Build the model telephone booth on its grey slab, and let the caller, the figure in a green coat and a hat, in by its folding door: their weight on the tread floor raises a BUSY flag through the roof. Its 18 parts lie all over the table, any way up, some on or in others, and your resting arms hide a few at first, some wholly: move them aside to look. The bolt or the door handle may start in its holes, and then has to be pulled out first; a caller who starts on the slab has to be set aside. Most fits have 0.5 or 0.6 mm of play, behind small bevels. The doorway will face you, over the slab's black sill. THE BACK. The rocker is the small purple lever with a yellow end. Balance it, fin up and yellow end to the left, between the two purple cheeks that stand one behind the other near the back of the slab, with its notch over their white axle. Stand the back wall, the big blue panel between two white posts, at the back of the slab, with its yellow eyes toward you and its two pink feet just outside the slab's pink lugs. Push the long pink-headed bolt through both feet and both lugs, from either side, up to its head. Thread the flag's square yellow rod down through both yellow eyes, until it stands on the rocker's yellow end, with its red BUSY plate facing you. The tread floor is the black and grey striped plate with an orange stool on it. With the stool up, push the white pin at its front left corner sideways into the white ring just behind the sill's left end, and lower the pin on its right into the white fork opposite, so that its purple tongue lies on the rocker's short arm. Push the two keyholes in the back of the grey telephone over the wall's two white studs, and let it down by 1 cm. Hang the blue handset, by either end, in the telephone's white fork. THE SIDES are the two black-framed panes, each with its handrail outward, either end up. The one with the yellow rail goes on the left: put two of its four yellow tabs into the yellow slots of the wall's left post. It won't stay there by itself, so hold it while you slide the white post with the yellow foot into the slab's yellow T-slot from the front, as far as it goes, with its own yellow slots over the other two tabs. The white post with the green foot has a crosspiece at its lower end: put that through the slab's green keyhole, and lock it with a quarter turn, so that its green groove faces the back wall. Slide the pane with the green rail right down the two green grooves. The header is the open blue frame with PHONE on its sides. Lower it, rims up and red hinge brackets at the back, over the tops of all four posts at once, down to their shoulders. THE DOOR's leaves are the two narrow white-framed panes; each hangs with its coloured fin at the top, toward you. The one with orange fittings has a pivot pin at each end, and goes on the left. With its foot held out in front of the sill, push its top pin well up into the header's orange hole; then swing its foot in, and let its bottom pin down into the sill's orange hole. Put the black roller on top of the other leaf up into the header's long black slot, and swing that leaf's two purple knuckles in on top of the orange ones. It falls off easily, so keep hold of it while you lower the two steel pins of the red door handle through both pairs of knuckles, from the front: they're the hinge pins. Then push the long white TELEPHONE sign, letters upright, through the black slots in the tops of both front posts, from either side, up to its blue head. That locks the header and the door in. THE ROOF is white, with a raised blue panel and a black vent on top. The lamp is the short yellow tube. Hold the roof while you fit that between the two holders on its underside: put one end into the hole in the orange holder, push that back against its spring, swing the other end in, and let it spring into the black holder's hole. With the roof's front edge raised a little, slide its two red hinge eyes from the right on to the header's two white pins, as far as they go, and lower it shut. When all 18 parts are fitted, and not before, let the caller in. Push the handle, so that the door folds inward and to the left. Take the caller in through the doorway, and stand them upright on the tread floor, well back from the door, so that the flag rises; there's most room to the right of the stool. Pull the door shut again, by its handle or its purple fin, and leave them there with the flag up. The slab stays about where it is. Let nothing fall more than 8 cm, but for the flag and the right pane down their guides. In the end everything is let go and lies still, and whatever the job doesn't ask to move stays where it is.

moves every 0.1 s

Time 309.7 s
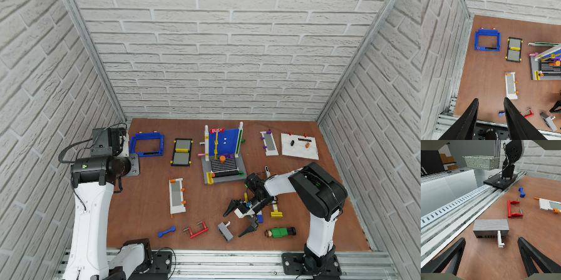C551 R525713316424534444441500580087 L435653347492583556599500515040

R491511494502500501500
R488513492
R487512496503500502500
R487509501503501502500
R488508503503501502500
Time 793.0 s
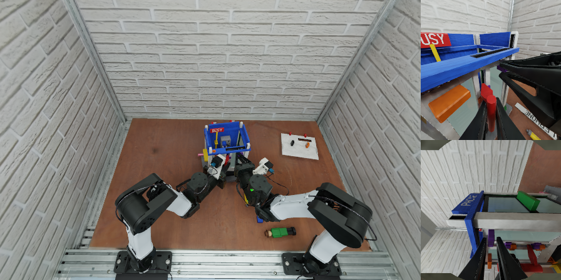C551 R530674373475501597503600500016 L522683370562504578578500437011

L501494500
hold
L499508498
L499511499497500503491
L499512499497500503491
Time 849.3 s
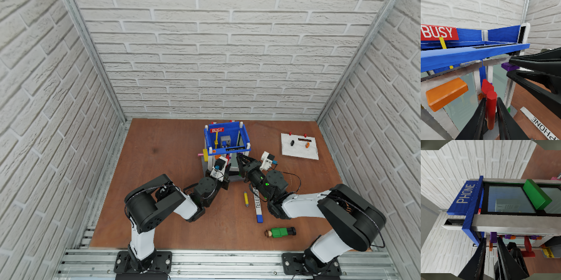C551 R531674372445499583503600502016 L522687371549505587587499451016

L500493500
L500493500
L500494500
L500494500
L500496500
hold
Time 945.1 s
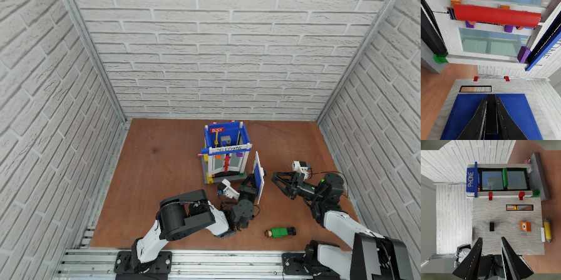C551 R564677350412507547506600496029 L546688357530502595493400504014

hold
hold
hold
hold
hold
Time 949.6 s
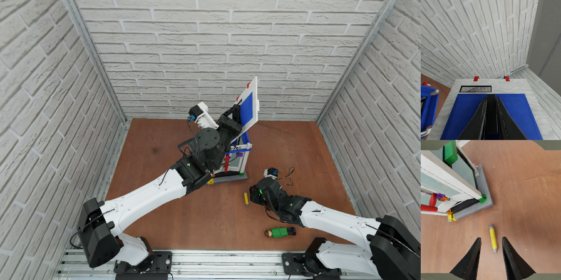C551 R551704349477573564592538490034 L522607372538483591529409471014

R503504498507501484500 L476462487507502505490
R501503497508501483500 L474462485508502506490
R498503495509499481500 L471462484508501507490
R501503497507500484500 L477468485507502506490
R503502498507501485500 L477468482507502506490
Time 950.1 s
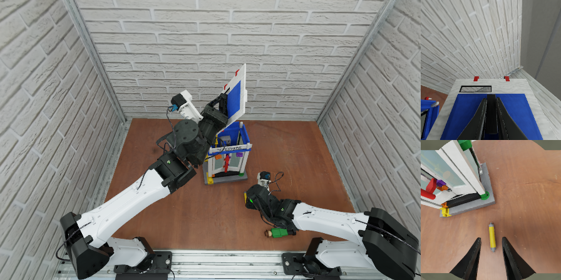C551 R548705346485571569597523497034 L511595369537478590534413465014

R503501497508501486500 L476469481507502507490
R499502494509499485500 L471468480507501508490
R501502495507500487500 L476472482507501506490
R501501497507500489500 L476471478507501506490
R499498498508499491500 L476473476507502507490
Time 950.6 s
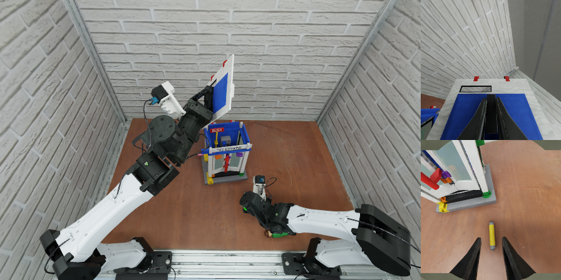C551 R546706344490568573599513502034 L501586364538475589539417460014

R495498497508498491500 L472473474507501508490
R496499498507499493500 L477477478507501507490
R495502501506499494500 L477476474507501507490
R493504504507499496500 L477478473507501508490
R490506504507497497500 L474478471507501509490
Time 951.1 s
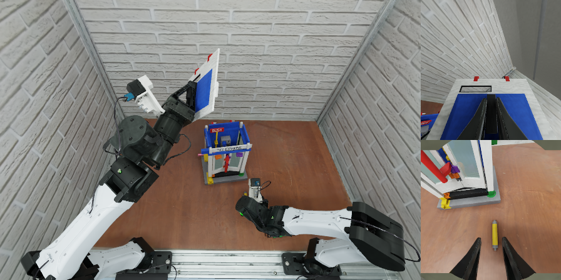C551 R543707343490565575599507507034 L491577357538471588545423455014

R492505503506498497500 L480482475506501507490
R500510503504500496500 L480482471507501507490
R507517503501502494500 L480484469507501508490
R513523503500502493500 L476485467507500510490
R513521502500502493500 L481486472506500508490
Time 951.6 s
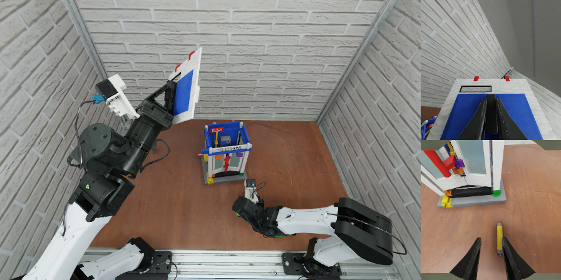C551 R541711344489564576599505510034 L480570348538466586551430450014

R512515501500502495500 L481486469507500508490
R508509500500502496500 L482490468507500508490
R507507500501502497500 L478491466507499509490
R508507499500502497500 L484493472505499508490
R508507499500502497500 L481491471505497507490
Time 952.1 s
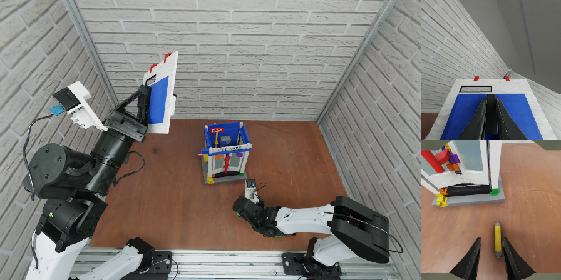C551 R542712345490564576599504510034 L471565337537462585557437447014

R508507499500502496500 L477491469506495506490
R508507499500502496500 L473496472504493506490
R507505499501502497500 L480498477503495505490
R505502500 L485507491498494504490
R503500500 L490517506493493504490
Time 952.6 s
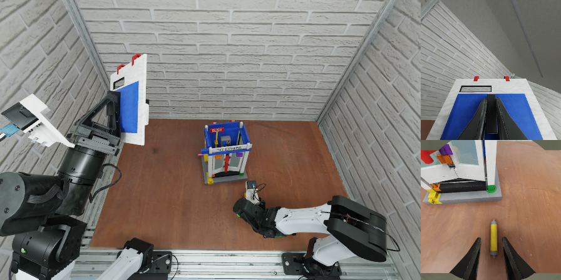C551 R544714344493565576600500509034 L459562327527458586566443451014

L490528523488491501490
L488532533485489498490
L490531535486491496490
L482527539487487490490
L474523540489485485490
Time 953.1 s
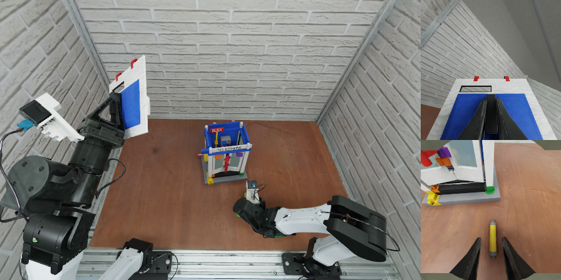C551 R544713345494564577600501508034 L454569337515469594569435468014

L466517538492482482490
L461512535496480481490
L472506524499485485490
L474507523500486489490
L472510523500485492490
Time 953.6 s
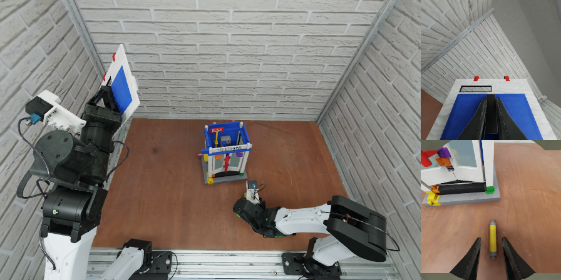C551 R544713345494564577600501507034 L443575349489476597561422488014

L470512525500485495490
L472519529497486499490
L474523530495487502490
L476525529494488505490
L483517520496492505490
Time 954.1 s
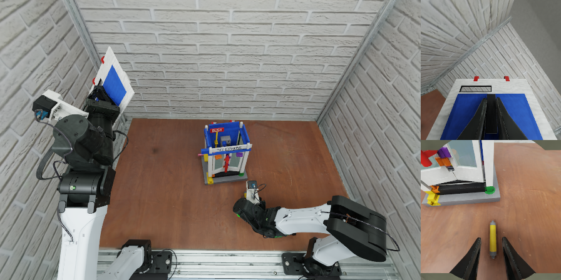C551 R544713345494564577600501507034 L432584360472485595561421505014

L484518517495493508490
L484522518494493511490
L483524518493492512490
L485530522490494514490
L487533523488496515490
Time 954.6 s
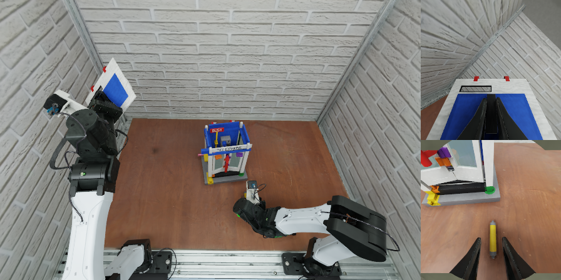C551 R544713345494564577600501507034 L425595369464493593568430521014

L489532520488497514490
L494533518486500514490
L499535518485503514490
L501530514487504512490
L503537512484506512490
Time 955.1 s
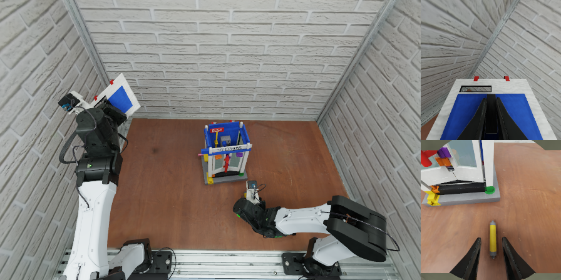C551 R544713345494564577600501507034 L422608375464505593577445533014

L504543511481507511490
L505538508483507509490
L506544506480508508490
L507549502477509507490
L506541500481507505490
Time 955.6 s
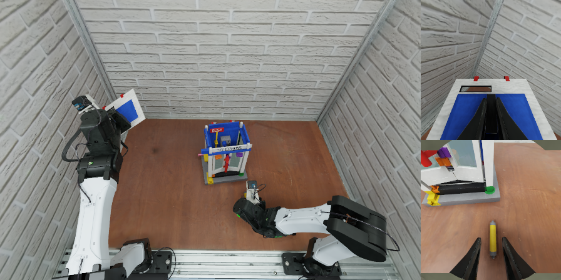C551 R544713345494564577600501507034 L423620376469522593584460537014

L506546495478507504490
L505549491476507504490
L504540491480506503490
L504541486478505503490
L504542481476505503490
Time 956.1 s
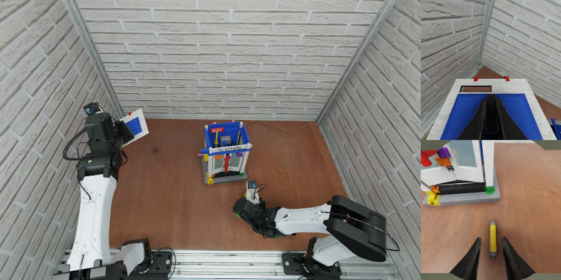C551 R544713345494564577600501507034 L424633374473541587587471540014

L503532483481504502490
L503529477480503503490
L503527472478503504490
L508525465475506506490
L511525461474509507490
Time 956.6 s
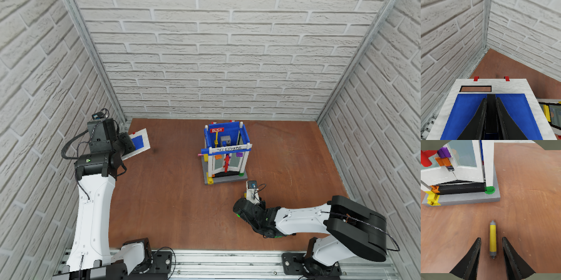C551 R544713345494564577600501507034 L425645364476564573589485542014

L516523464476514508490
L521521467479518507490
L521516473484517505490
L519512476488516503490
L517508479491514502490
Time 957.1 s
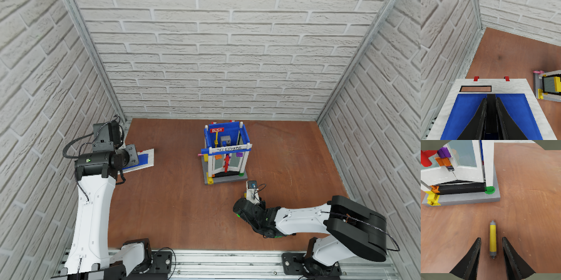C551 R544713345494564577600501507034 L430652355483577561596499529014

L515507480492512501490
L513505484494509500490
L511505486494508500490
L510503486495508499490
L510502486496508499490
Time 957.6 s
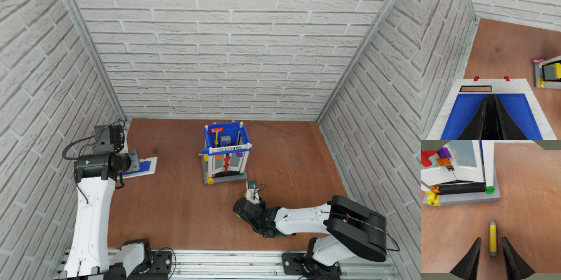C551 R544713345494564577600501507034 L433654351488582556598500521014

L510500487497507499490
L508497487498506499490
L506494488499504499490
L505493489500504500490
L504494491
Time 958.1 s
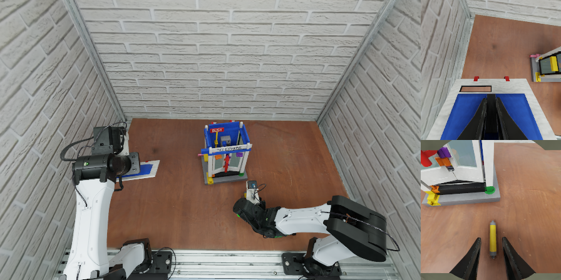C551 R544713345494564577600501507034 L435654348491583555599499516014

L503496492
L502497494
L502498495
L502498496
L501498497
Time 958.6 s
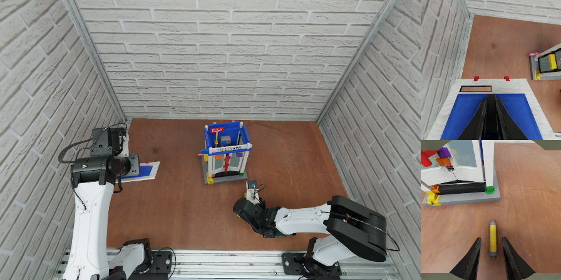C551 R544713345494564577600501507034 L435653347492583556599500514014

hold
hold
hold
hold
R496504505501499502500
R491508510502499504500
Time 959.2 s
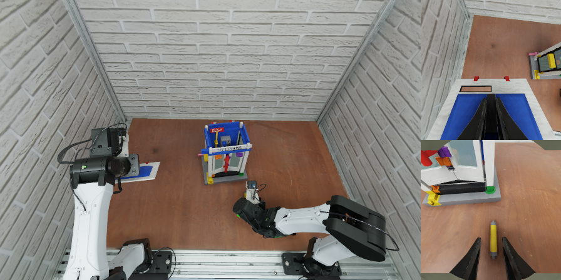C551 R543714345493564577600501508034 L435653346492583556599500514014

R493513512501500503500
R496512512
R499507510
R500505508501500501500
R500505507
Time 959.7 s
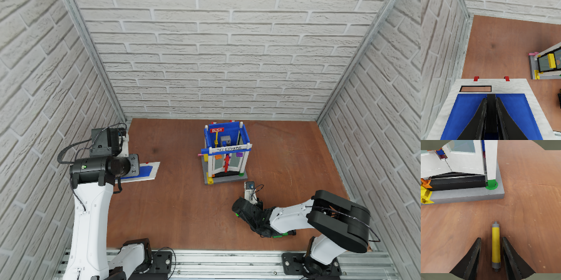C551 R543720347492564576600502508034 L435653346492583556599500514014

R500503506
R500503506
R500503507
R502505507500501499500
R504506506500501498500
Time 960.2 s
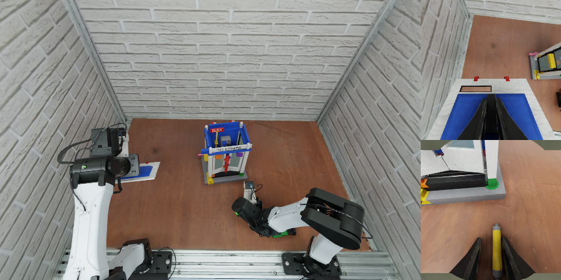C551 R542722348492564577600502508034 L435653346492583556599500514014

R504506504
R505506503498500497500
R505506501498500497500
R505506501497500497500
R505506500497500497500
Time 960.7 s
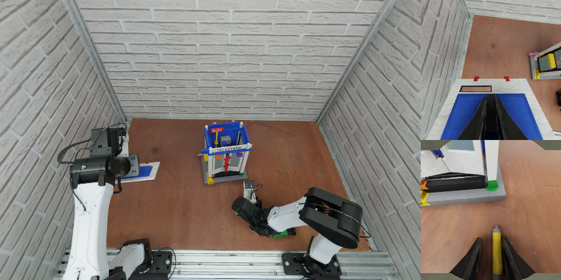C551 R542722349492563577600502508034 L435653346492583556599500514014

R505506500497500498500
R505506500497500498500
R504506499498500498466
R504506499498500497466
R501505497498499498486
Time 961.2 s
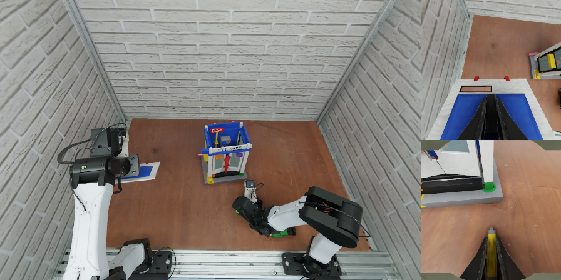C551 R544722350494563578600501507012 L435653346492583556599500514014

R500505497498499499489
R500505497498499499489
R500505497498499499489
R500505497
R500505497
R500505497
R500505497
R500505497
R500505497
R500505497
R500505497
R504501495496499496490 L505492512505497498490
R509497492494499494490 L511483524510495497490
R510495491494499493490 L511480527512495497490
R508492490494499495490 L517476530514496496490
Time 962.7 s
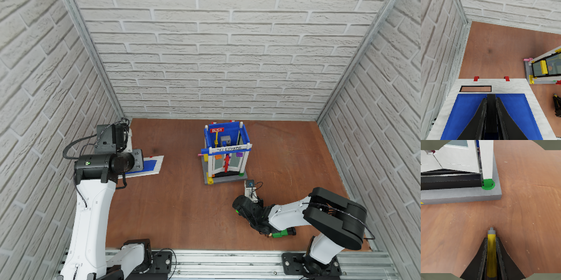C551 R545721349496566575600498508012 L439650352494579561599496515014

R504489493496499497490 L520474529515497495490
R500485495497499500490 L527472531515498495490
R498485497 L521476526513498495490
R494485497496500505490 L523476524513498495490
R491484498493501509490 L526476523513499494490
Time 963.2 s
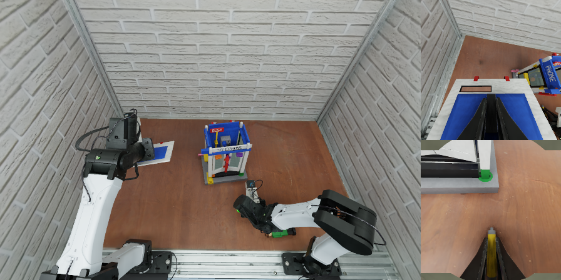C551 R547721345497573568599494510012 L449644360500571571598488512014

R489484498490502513490 L534473524514500493490
R490484500493503512490 L526477520511500494490
R490485500493503512490 L526476518511499493490
R490485499492504513490 L529475517512499492490
R490483500491505514490 L537472517513501490490
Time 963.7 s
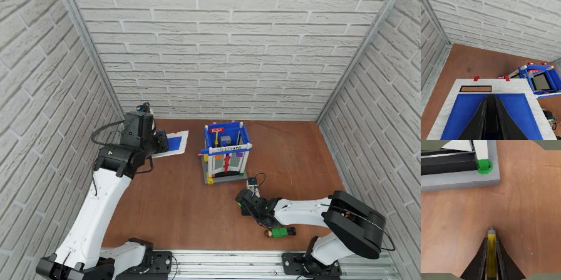C551 R546720343493582556600504507012 L462638366509563577597479506014

R490483500493504513490 L529476515511500491490
R490482500493504513490 L528475514511499490490
R491480500492505513490 L532474512511500490490
R491478501491506514490 L540472511512502488490
R491479502494505512490 L531475510511501490490
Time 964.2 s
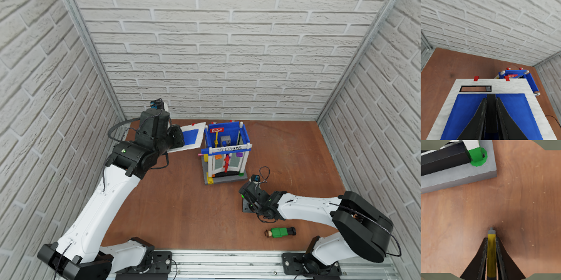C551 R546719342487589543599514500012 L476633369520554582595468498014

R492479500493505512490 L531475508510500488490
R493479498492505512490 L534475506510500487490
R494476498491506514490 L542474505511502486490
R493477500494505512490 L532476505509501488490
R493477499494505512490 L531476503509500487490
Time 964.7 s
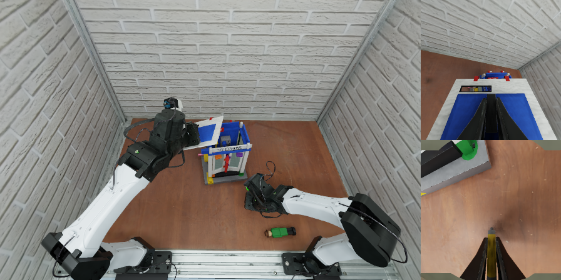C551 R547716339481593530597523491012 L490628370531545584589456490014

R494477498493505512490 L534476501508500486490
R495474497491506512490 L542474498509502484490
R495475499494505511490 L533478499507502486490
R495475498494505511490 L531478498507501485490
R497476496493505511490 L533478495507502484490
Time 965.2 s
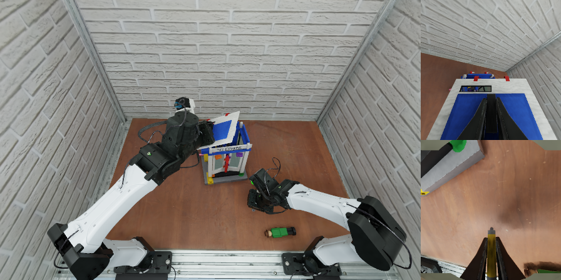C551 R548713336474595518594529481012 L504623368541535584581444483014

R498474496492505512490 L541478491507503482490
R496475498495504510490 L533484493506502486490
R496474497494504511490 L531489492504502485490
R497474495493505511490 L532492490503502484490
R499472495492506512490 L539492485504504482490
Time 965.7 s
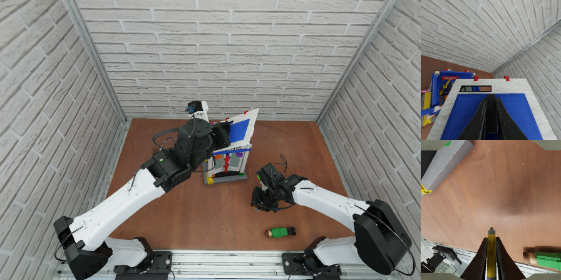C551 R549708334466594507589535471012 L518619362552523582569432475014

R500470494491506513490 L542492480503506481490
R500470492490506513490 L540492479503506480490
R501470491490507513490 L538490478502506480490
R500469490490506514490 L537493476502507480490
R500468490490507514490 L536496475501507480490
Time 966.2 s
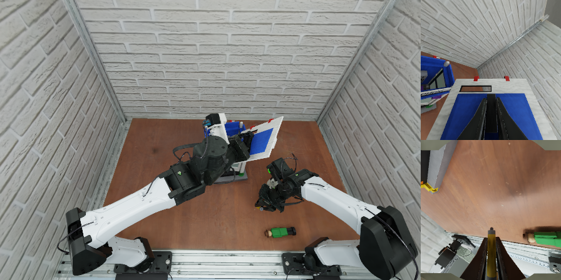C551 R552702331456590496582539457012 L533619353564512576553422467014

R500468491491506514490 L534499476501507481490
R500466489490507516490 L531509484500507484490
R501464488489508517490 L527518491500506487490
R500467491492506515490 L519517496500504490490
R499465491493506516490 L516518497500504493490
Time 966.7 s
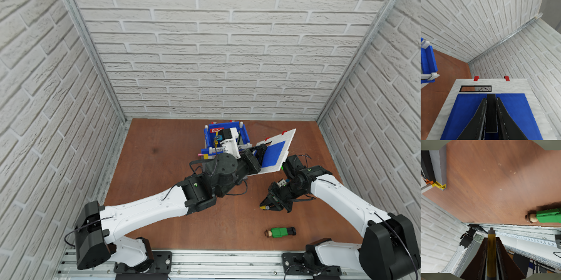C551 R555694327440579488567542439012 L544628348571504571540415465014

R500462490493506518490 L514516496501504493490
R502458491492509521490 L513516495501505493490
R503455492493510522490 L513518494500505493490
R502455494493511523490 L513517493500505492490
R502454494494511524490 L511513492501505491490
